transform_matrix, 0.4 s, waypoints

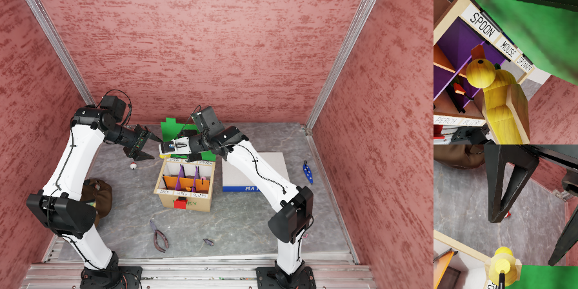R 329 86 314, 18 81 -55, 80 20 56, 3. L 351 156 293, 17 -66 -74, 61 -52 60, 59. Camera -117 -56 892, 63 0 -77, 0 -100 1
right matrix: -0.568 0.803 0.182 0.329 0.547 0.203 0.812 0.086 0.615 0.561 -0.554 0.314; gripper: 0.003
left matrix: 0.776 0.609 0.165 0.351 0.547 -0.518 -0.657 0.156 -0.315 0.600 -0.735 0.293; gripper: 0.059

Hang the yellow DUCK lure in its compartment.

right matrix: -0.125 0.989 -0.073 0.297 0.532 0.129 0.837 0.074 0.838 0.066 -0.542 0.306; gripper: 0.000
left matrix: 0.886 0.003 0.463 0.341 0.244 -0.853 -0.461 0.176 0.394 0.521 -0.757 0.298; gripper: 0.060
